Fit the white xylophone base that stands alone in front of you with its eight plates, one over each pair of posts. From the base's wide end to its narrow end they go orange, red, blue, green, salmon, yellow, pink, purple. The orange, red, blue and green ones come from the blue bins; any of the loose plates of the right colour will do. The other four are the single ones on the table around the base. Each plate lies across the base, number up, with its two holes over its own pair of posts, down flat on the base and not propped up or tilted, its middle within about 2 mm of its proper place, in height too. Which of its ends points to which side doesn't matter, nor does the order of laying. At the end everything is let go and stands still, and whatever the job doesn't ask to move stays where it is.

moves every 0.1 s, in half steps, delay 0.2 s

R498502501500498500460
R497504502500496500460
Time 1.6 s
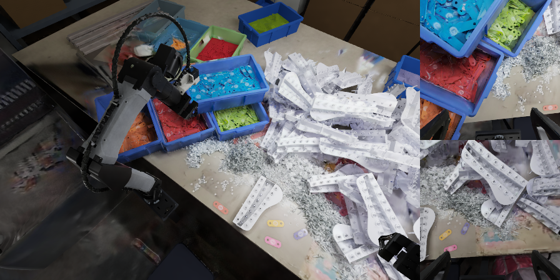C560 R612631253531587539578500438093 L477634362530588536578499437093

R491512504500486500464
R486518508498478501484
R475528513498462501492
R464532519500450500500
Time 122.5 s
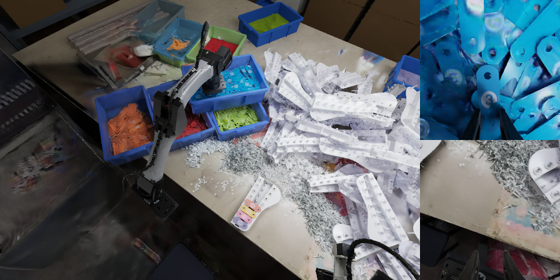C560 R582671240510592539597500474029 L500669412499594534596492526023

L524374452554532505500
L531388447552542503500
L538416437541554502500
L548434430533562501500
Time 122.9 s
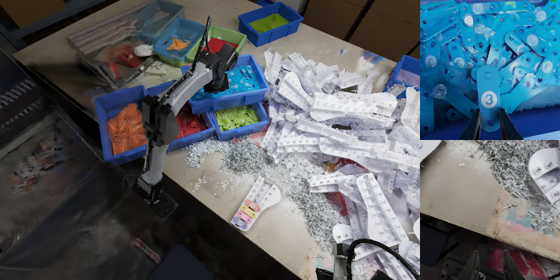C560 R582671240510592539597500474029 L503655404501586551599491512023

L554450422524570499500
L562462412516578498500
L566472401510582497500
L569476394508584497500
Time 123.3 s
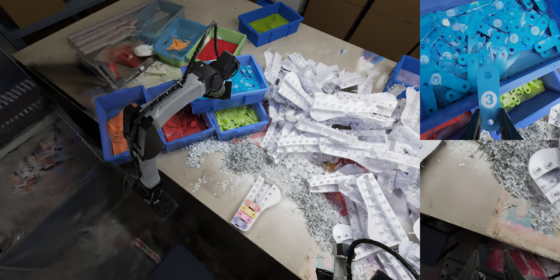C560 R582671240510592539597500474029 L508648391516581557598493482023

L568488390504586499500
L567496388503588500500
L563514386502588503500
L560526383501586504500
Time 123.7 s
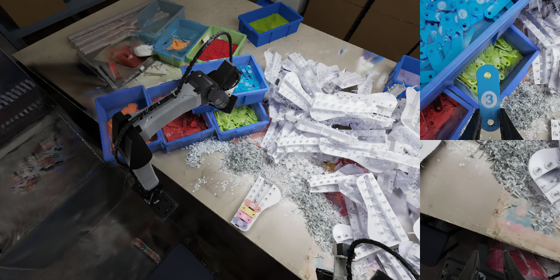C560 R582671240510592539597500474029 L517648375535582545584494446023

L559538381499586506500
L559540384501586504500
L556544384502586506500
L556552384502584509500
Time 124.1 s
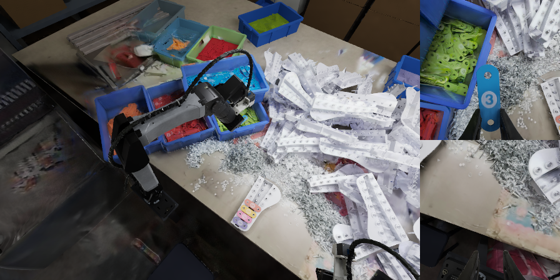C560 R582671240510592539597500474029 L525656357544586524556495417023

L559558384503584510500
L557570385502584513500
L550576386504584515500
L547574385505584516500
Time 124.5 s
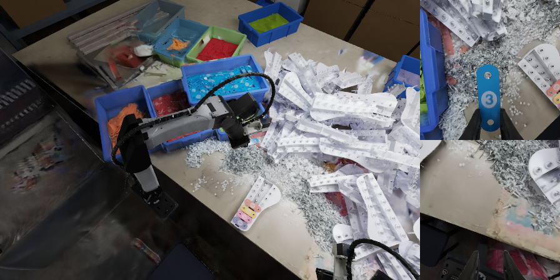C560 R582671240510592539597500474029 L534665337544590503514496401023

L545570389504582509500
L547566393505582504500
L550552406504576495500
L553546413502572489500
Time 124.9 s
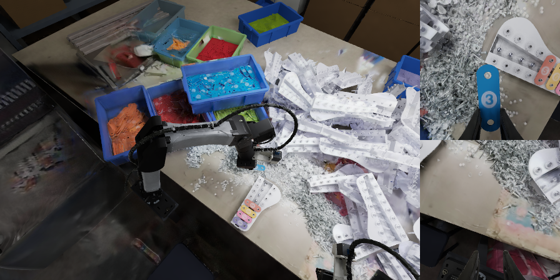C560 R582671240510592539597500474029 L540677322533594490479497402023

L548548430500558487500
L543550441499548486500
L533546458499532486500
L521546467497522490500
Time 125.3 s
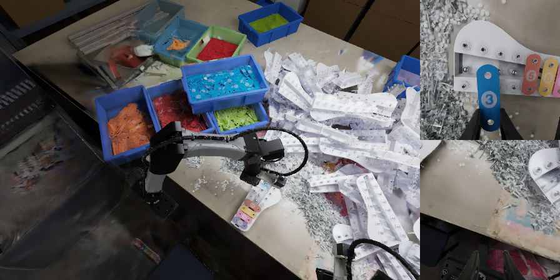C560 R582671240510592539597500474029 L545686310528594481450497414023

L512536476498514494500
L511526482496510495500
L510514483496508495500
L505512484496508495500
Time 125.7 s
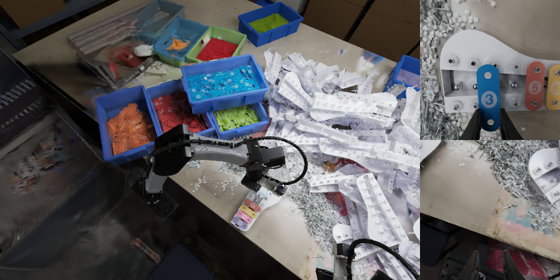C560 R582671240510592539597500474029 L547692307529593479443499418023

L502512483496508498500
L502510483496508498500
L502508483496508498500
L502508483496508498500
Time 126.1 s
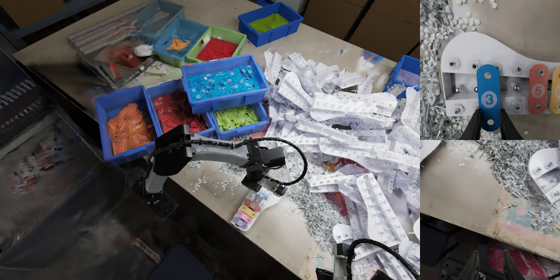C560 R582671240510592539597500474029 L548692307530593479443500418023

L502508483496508498500
L502508483496508498500
L501508484497506500500
L500508490
L499506496
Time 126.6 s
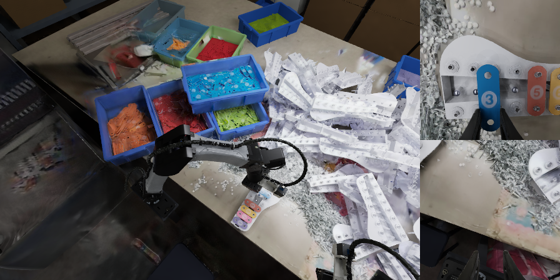C560 R582671240510592539597500474029 L548692306530593478441500419023

hold
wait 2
L496508498
L495512496498498504500
L495514496
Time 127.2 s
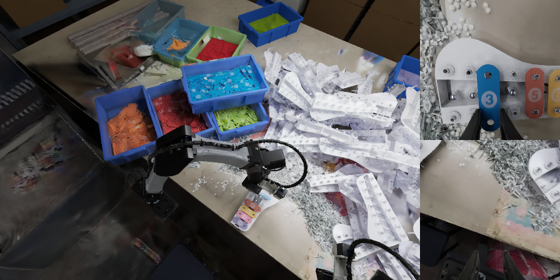C560 R582671240510592539597500474029 L548693305530593477440500420023

L496512495
L496508495
L499504496
hold
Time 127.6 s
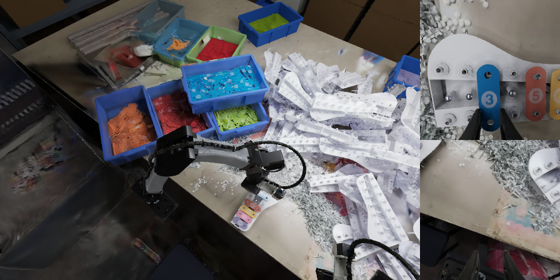C560 R582671240510592539597500474029 L547696304528593477440498420023

hold
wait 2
L502500499500496503500
L503504500500494503500
L501506502
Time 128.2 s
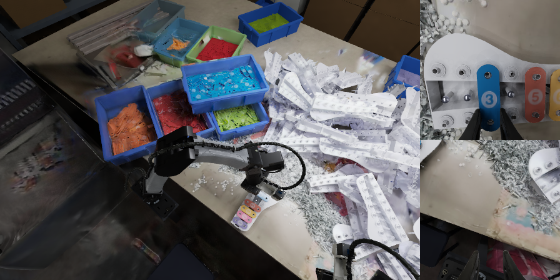C560 R582671240510592539597500474029 L547696304528593476440498420023

L501506502
L501504502500498503500
L500508503
L500506503
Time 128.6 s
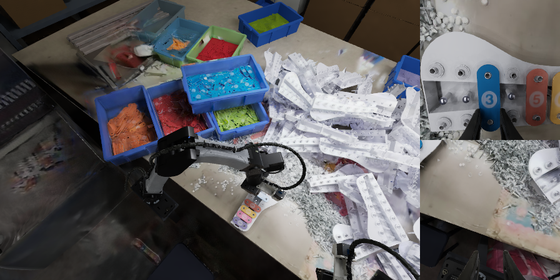C560 R582671240510592539597500474029 L547697304528593476441497419023

L500504503
L500504503
L500504503
L500504503
L500504503
L497504502
L497504502
L497504502
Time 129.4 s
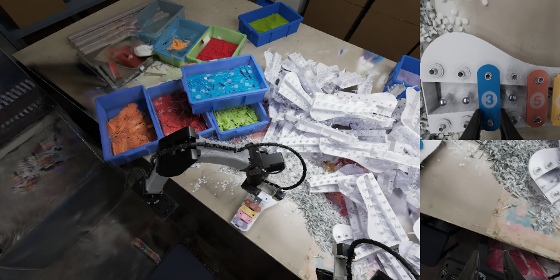C560 R582671240510592539597500474029 L548697304527593476441497419023

L497504502
L497504502
L497504502
L497504502
L497504502
L497504502
L497504502
L497504502
L497504502
L497504502
L498504501
L498502501
L498500501
L498500501501500502514
L498498501502500499505
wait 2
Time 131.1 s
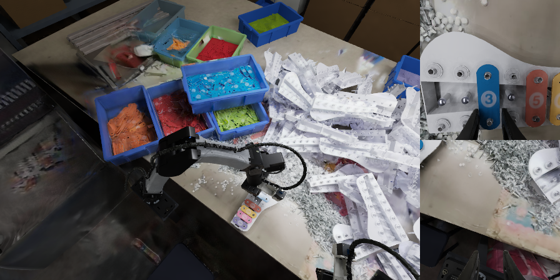C560 R582671240510592539597500474029 L547697303527593476441496419030

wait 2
L498496501
L498492501
L501482502
L503472500
L500450500
L501428502
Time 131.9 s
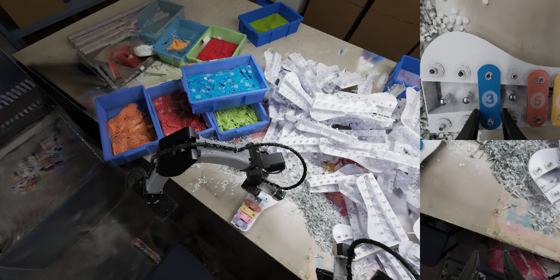C560 R582671240510592539597500474029 L548697304527593476441496419028

L480416513500492493510
L457410527499484488510
L424408539496474485506
L407410552497468482500
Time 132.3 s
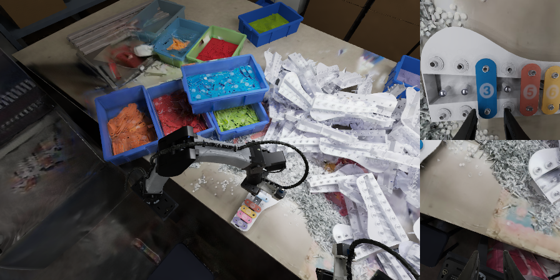C560 R582671240510592539597500474029 L545694304524594477443495418035

L399416558498464481500
L396424555498464481500
L395430556498462481500
L392436555498462481500
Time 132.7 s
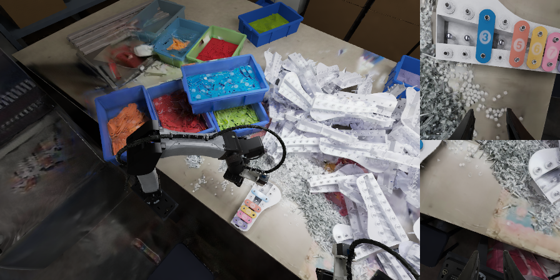C560 R582671240510592539597500474029 L527685312530594481458495410038

L389442555498462481500
L388446551498464481500
L387450549498466481500
L386454545498470481500
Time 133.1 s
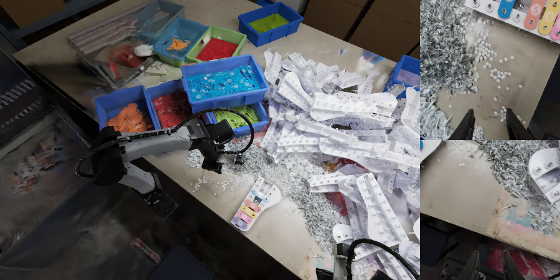C560 R582671240510592539597500474029 L505678325539592492484498401038

L385458543498474481500
L384460539501476482500
L386464537504478482500
L388468533504482482500
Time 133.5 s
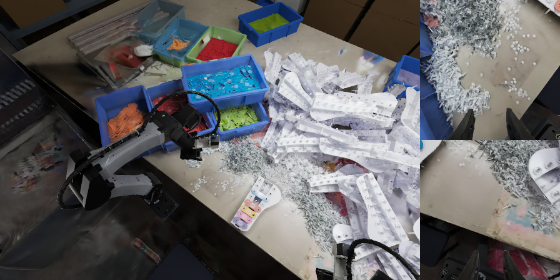C560 R582671240510592539597500474029 L487674335544590501508497400038

L391472534506484481500
L396474535508486481500
L400474539514488482500
L401472548518488481500
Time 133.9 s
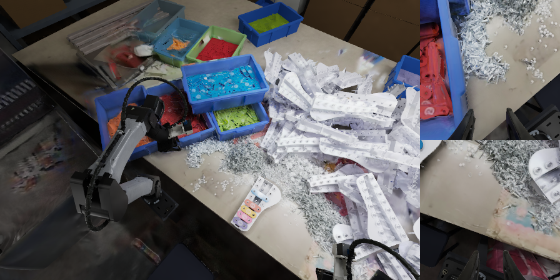C560 R582671240510592539597500474029 L465673344546588511532494405038

L402478556522486483500
L402484560525484487500
L405492560524484489500
L403494567527482493500
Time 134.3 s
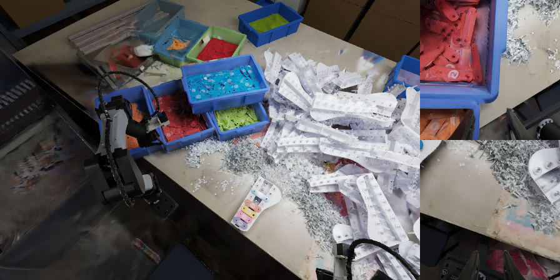C560 R582671240510592539597500474029 L442675352550585520550490414038

L411494568528482494500
L419494565528482497500
L439488555526488498500
L451484549524490499500
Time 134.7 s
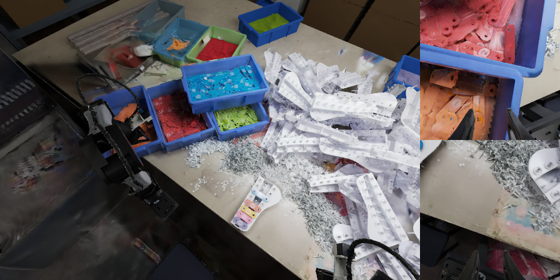C560 R582671240510592539597500474029 L429679358550582528560490421038

L470478540523496501500
L479472533521498502500
L487468527518500501500
L492468523517500500500
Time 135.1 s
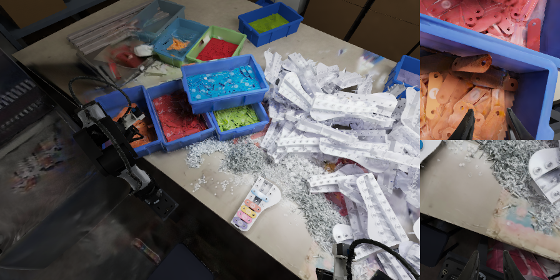C560 R582671240510592539597500474029 L421682362548581534565493425038

L495468521517500500500
L497470520516502498500
L499470518516502498500
L498470517514500499500
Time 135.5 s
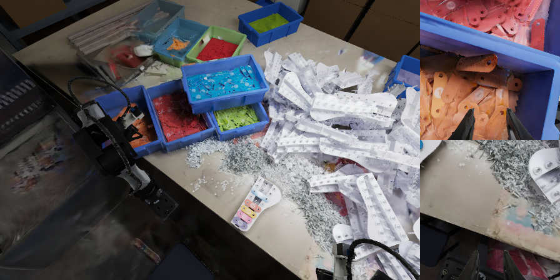C560 R582671240510592539597500474029 L420682363547581535566494425038

L498470517514500499500
L498470517514500499500
L498470517514502499500
L498470517514502499500
L498470517514502499500
L498468517514500499500
L498468517514500499500
L500472513514500499500
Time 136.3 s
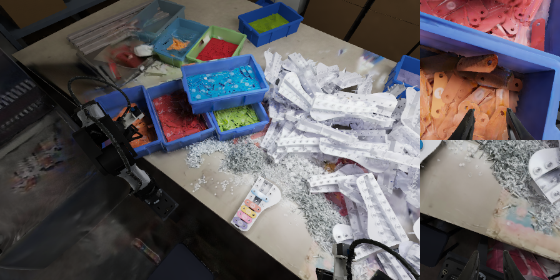C560 R582671240510592539597500474029 L420682363548581535566494425038

L502476509512502499500
L502478509510502500500
L502478509510502500500
L502478509510502500500
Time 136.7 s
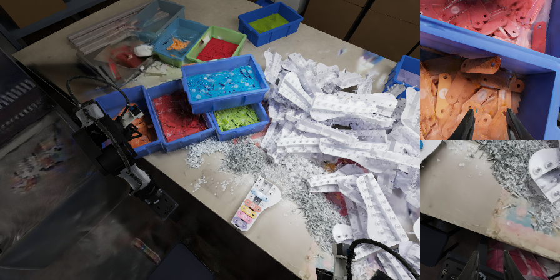C560 R582671240510592539597500474029 L420681364548580536566495425038

L502478509510502500500
L502478509510502500500
L502478509510502500500
L502478509510500500500
L503480508510500500500
L502484503507500500500
L502486503
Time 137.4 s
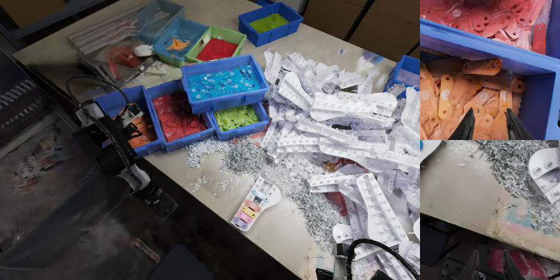C560 R582671240510592539597500474029 L420680365548579538565496424038

L501486502
L501486502
L493492510504500505500
L486496518502500509500
L469508533498500514500
L457522542492500519500
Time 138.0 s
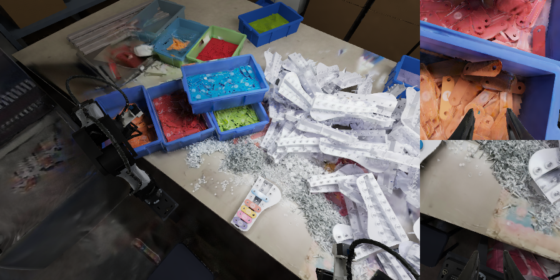C560 R582671240510592539597500474029 L420679365548579539565497424038

L449538548487498522500
L449542545485496524500
L453538540488496524500
L463526527492496519500
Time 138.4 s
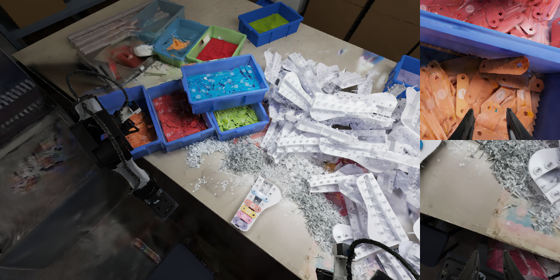C560 R582671240510592539597500474029 L414682372543583536565500424038

L469524523492496516500
L473522520492496513500
L475524521492496513500
L477522519494496512500
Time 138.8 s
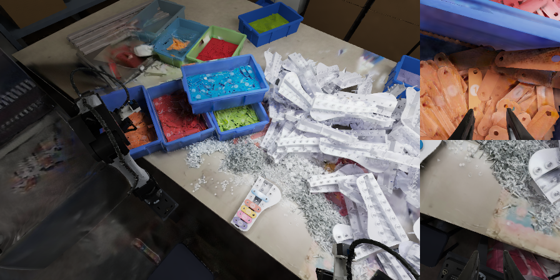C560 R582671240510592539597500474029 L409686376537587533565501424038

L479518515496498511500
L482512513497498510500
L484512512497498510500
L485514514494498509500
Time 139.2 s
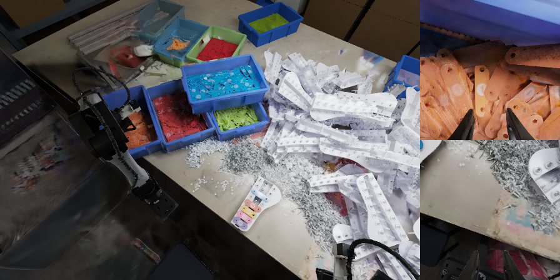C560 R582671240510592539597500474029 L407689378534589532565502424038

L485518514494498509500
L487516512496498508500
L489510508498498507500
L492506506496498505500
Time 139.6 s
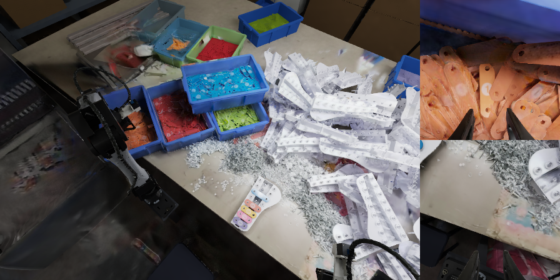C560 R582671240510592539597500474029 L406690379532590531565503424038

L494506505496498505500
L494506505496498505500
L495506504496498505500
L495506504
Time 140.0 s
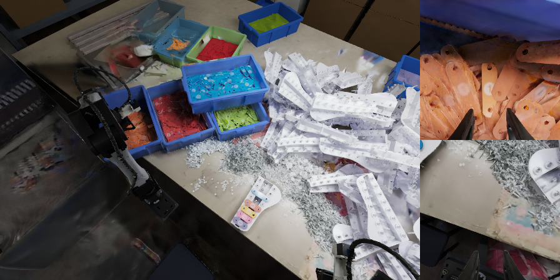C560 R582671240510592539597500474029 L405691380531590531565503424038

L495506504
L495506504
L495506504
L495504504
L497504502
hold
